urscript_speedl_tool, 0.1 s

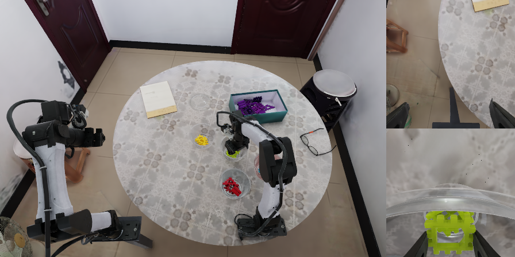R 192 932 493, -5 100 4, 84 2 55, 50. L -397 661 401, 1 88 47, 100 -3 4, 92. Camera 980, -1 83 56, 100 2 0

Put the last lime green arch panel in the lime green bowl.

speedl(in_tool([0.053, 0.015, -0.134, -0.09, 0.25, -0.01]), a=5) # right
rq_move(74) # right
speedl(in_tool([0.000, 0.000, 0.000, 0.00, 0.00, 0.00]), a=5) # left
rq_move(0) # left
